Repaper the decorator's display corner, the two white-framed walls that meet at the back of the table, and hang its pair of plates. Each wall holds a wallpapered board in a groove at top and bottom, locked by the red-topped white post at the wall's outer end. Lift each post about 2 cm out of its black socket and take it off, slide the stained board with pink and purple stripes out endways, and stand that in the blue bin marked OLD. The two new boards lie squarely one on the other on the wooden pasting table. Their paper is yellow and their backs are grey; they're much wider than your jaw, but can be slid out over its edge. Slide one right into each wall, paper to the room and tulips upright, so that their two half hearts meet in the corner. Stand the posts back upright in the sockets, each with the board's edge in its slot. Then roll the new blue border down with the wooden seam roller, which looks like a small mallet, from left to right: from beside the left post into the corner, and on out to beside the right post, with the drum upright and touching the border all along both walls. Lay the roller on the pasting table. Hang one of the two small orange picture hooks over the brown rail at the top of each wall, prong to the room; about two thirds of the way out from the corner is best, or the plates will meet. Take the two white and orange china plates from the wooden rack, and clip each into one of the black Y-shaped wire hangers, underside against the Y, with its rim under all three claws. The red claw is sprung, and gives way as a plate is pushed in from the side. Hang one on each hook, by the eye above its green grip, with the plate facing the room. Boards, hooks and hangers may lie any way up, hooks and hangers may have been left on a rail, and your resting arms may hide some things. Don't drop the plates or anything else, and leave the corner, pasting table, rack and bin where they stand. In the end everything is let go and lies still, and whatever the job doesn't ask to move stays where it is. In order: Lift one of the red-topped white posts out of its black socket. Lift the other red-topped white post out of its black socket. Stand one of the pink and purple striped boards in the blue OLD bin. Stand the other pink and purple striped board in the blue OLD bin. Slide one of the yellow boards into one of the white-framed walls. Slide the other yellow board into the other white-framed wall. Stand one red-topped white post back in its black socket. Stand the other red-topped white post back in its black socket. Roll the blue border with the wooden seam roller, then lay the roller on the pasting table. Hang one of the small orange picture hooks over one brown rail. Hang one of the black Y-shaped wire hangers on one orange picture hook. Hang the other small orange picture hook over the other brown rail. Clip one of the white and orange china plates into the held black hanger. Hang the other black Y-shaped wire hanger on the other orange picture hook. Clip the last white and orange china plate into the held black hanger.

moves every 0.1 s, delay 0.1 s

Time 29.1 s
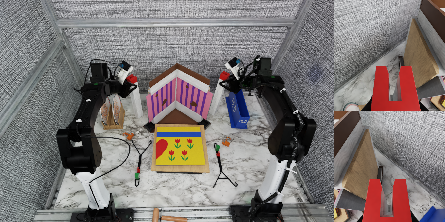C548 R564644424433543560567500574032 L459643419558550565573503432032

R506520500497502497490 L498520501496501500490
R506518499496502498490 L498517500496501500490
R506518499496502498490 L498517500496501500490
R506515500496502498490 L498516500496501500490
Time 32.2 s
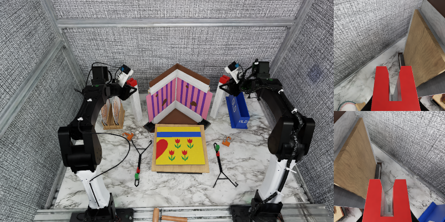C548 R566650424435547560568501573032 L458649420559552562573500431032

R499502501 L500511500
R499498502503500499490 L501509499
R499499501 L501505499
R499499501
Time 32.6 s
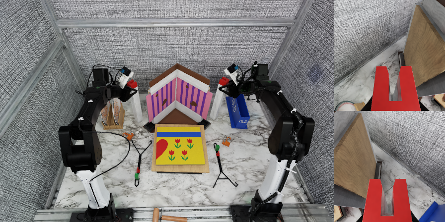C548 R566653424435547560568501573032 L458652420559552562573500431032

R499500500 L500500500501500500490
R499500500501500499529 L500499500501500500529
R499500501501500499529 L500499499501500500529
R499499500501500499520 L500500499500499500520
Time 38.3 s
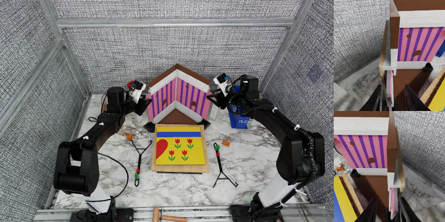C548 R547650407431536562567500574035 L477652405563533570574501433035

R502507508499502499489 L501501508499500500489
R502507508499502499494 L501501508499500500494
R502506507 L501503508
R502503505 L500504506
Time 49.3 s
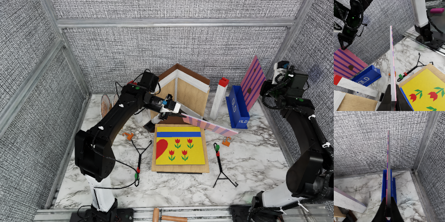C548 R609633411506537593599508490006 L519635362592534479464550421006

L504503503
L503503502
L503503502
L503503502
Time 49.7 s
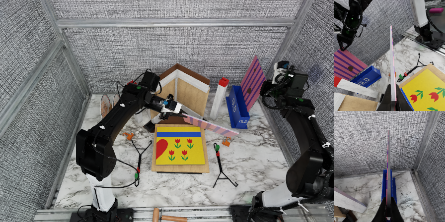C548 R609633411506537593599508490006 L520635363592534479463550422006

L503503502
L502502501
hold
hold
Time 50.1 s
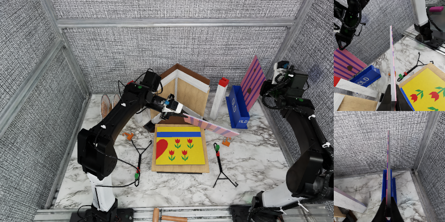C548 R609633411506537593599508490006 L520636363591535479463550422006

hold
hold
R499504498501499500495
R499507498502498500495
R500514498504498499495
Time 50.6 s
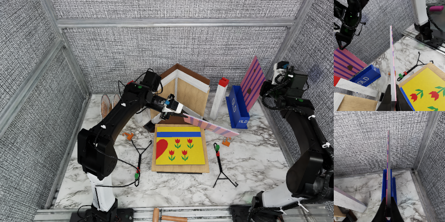C548 R609634411506537593599508490006 L520636363591536479463550422006

R502516500507498498495
R503524503506498499495
R504527506505499499495
R504526508504499499495
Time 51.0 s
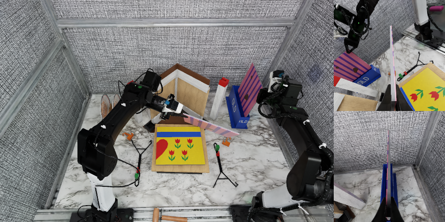C548 R608644409505537593599508491006 L520636363591536479463550422006

R504531508503499499495
R503538507
R503533506
R503531504500499500495
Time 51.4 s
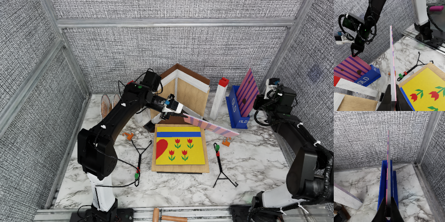C548 R608655409505536593599508492006 L520636363591536479463550422006

R503525504500499500495
R503523503500499500495
R503525503498499501495
R503521502
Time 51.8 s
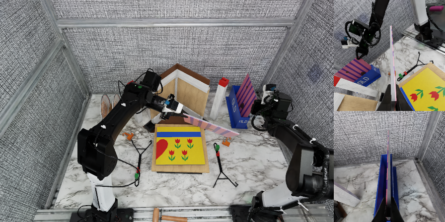C548 R608661409505537593599508492006 L520636363591536479463550422006

R503517502498499500495
R503507505500500500495
R503501507500500500495
R504501507500501500521
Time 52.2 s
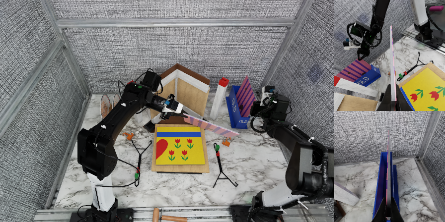C548 R608664409504538593599509492006 L520636363591536479463550422006

R505501506500501499521
R506501506500501500516
R505503506
R505503506
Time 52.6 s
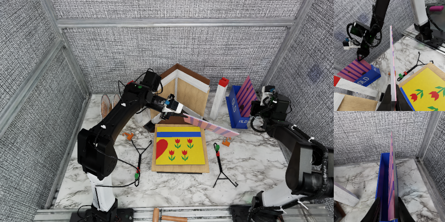C548 R608663409504537593599508492025 L520636363591536479463550422006

R505503505
R502511493495500501500
R499517480491499501500
R497513469491498501500
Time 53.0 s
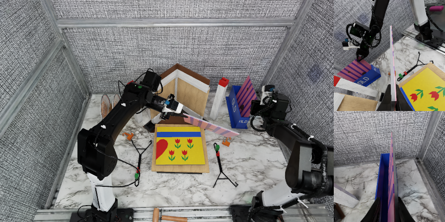C548 R608664410504537593599509492025 L520636363591536479463550422006

R495507459492497500500
R488498456495492498509
R483494457498487495509
R476499458498481493505
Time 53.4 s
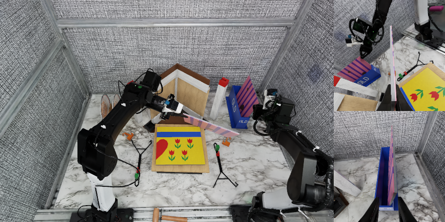C548 R607662401503540592600508494031 L520636363591536479463550422006

R471505457498477491500
R467508456498474490500
R465509455498472490500
R465508454498471490500
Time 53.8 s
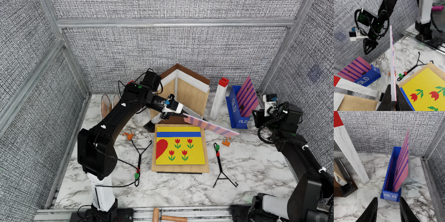C548 R601659389489537592599498512033 L520636363591536479463550422006

R464508453498471491500
R472511464497478494500
R472508463497478494500
R471505461498478494500
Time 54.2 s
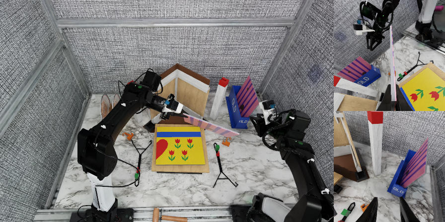C548 R594656378473536589593487534033 L520636363591536479463550422006

R476505467498482495500
R473499464500480495500
R472497462500478494500
R477498468499482496500
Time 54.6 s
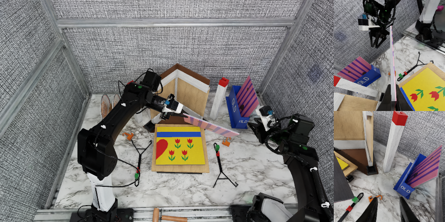C548 R588655369461537584585480548033 L520636363591536479463550422006

R474494464501481495500
R471495460501479494500
R476499466500483496500
R474497464500481495500
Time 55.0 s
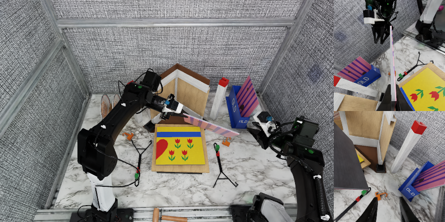C548 R583651361451538579575471560033 L520636363591536479463550422006

R472498460500479494500
R476499466499483496500
R474498465500482496500
R474499466499483496500
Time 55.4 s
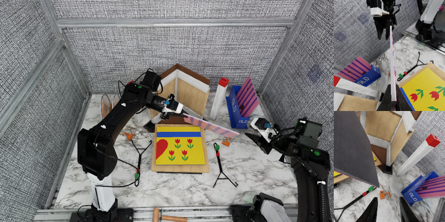C548 R578649353443540572562463569033 L520636363591536479463550422006

R474499467499483497500
R475497471500484496500
R476497474501485496500
R479498479500487497500
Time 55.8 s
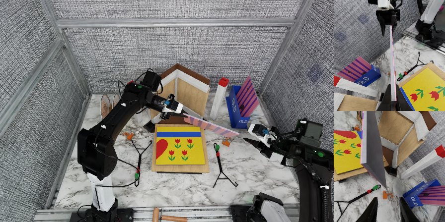C548 R574647347438543566549456575033 L520636363591536479463550422006

R484501486499491499500
R487504492498495500500
R489505497498497500500
R493505498
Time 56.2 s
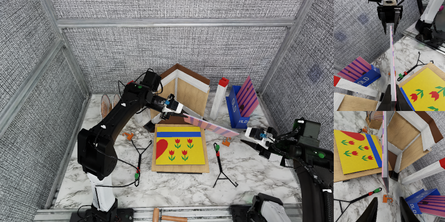C548 R570646345434543562541451577033 L520636363591536479463550422006

R493505499499499501500
R492504499500498501500
R492505497
R495507496497499502500
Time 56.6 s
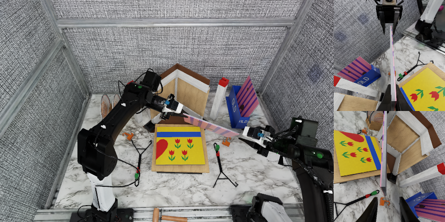C548 R568644346433541562539448576033 L520636363591536479463550422006

R497509495496500502500
R497510494495500502500
R497511494495500502500
R497511494495499502500
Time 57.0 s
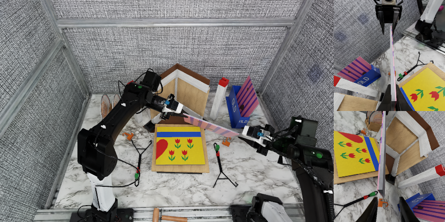C548 R568644347433540562538447575033 L520636363591536479463550422006

R497509494495499502500
R498505495497499501500
R498504496
R498503497
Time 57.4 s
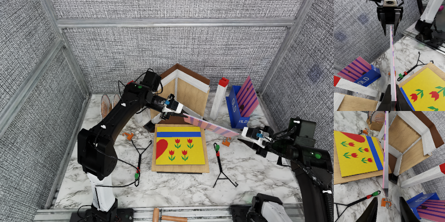C548 R567646346433542561539449577033 L520636363591536479463550422006

R498501498
hold
hold
hold
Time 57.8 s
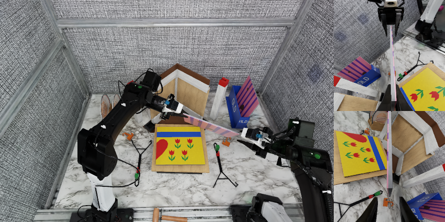C548 R567646345432542560539451578033 L520636363591536479463550422006

hold
R500498505502501500500
R500497510503503500500
R497500515503503500500
R495503519503504500500
R498502518502504499500
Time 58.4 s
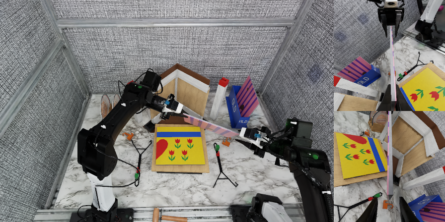C548 R565647346431541560538450578033 L520636363591536479463550422006

R499501517502504499500
R500501516502504499500
R498504514502503500500
R499504512501503499500
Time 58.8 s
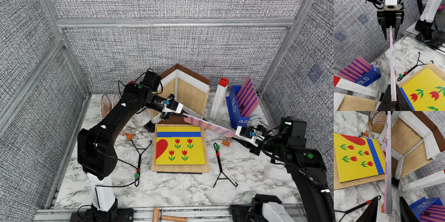C548 R562647348431540560538449578033 L520636363591536479463550422006

R500503511501503499500
R499502510501503499500
R499503509
R499504508500502499500
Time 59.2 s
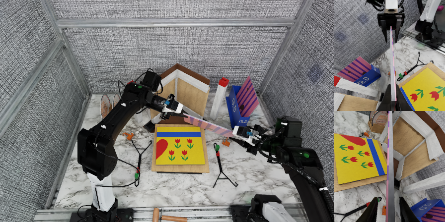C548 R561649349431541559537450578033 L520636363591536479463550422006

R500503507
R502502507
R502501506
R503500506501502500490
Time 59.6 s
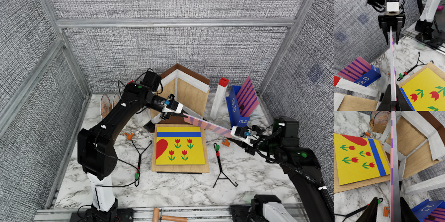C548 R560650350430541559537451579033 L520636363591536479463550422006

R503500506501502500490
R503500506501502500493
R503500506
R503499506
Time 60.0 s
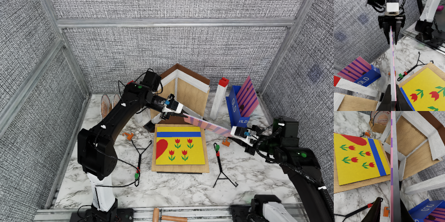C548 R560650350430541559537451579024 L520636363591536479463550422006

R503499504
R502500503501501499491
R501499501501501499491
R501500501500501499495
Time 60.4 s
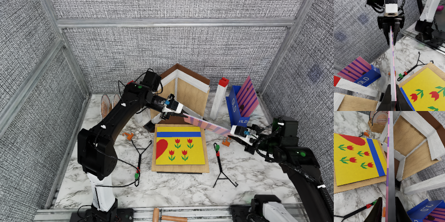C548 R560650351431541559538450578017 L520636363591536479463550422006

hold
hold
hold
R500499499500500500485
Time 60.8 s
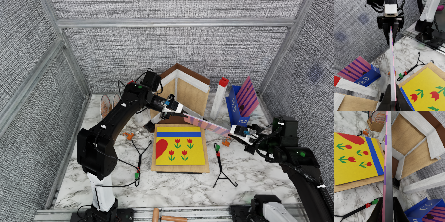C548 R560650351432541560538450578015 L520636363591536479463550422006

R500499499500500500485
R500500499500500500495
R500500499500500500495
R500500500500500500495
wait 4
L500500500500500500525
L500500500500500500525
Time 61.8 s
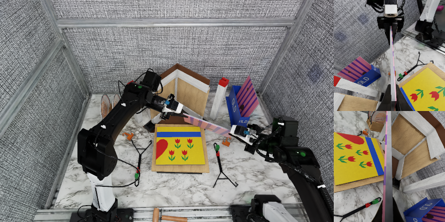C548 R560650351432541560538450578006 L520636363591536479463550422009

L499501500500500500519
hold
hold
L499502501
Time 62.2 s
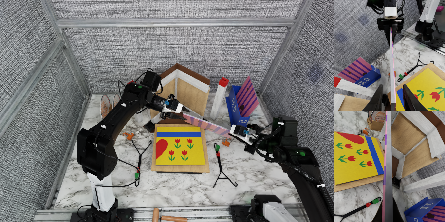C548 R560651352432542560538451578006 L520635363591535479463551422030

L499502501
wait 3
L493502498497500502500
L486502495495500503500
R512493494500504504495 L482499498495500502500
R525487489500508507495 L479496503497499501500
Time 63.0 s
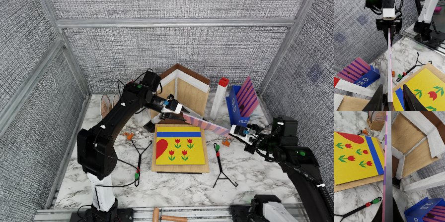C548 R561651352432542560539451578006 L519635362591536478462550422030

R535482483501511509495 L479494506
R526484486501508507495 L484499503496500500500
R521486491502507507495 L484498507498496499500
R522488497502508507495 L483495510499492497500
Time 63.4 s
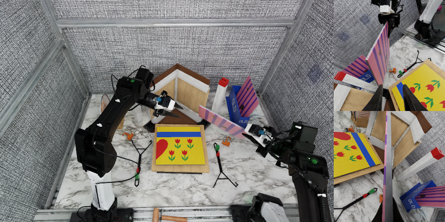C548 R573647350441538571554453570006 L513632364591536480463551422030

R524490501502509506495 L484493511501491496500
R527492507502512505495 L481492506499487497500
R528494511501514505495 L480493502497483497500
R523495511501512505495 L483495500496485498500
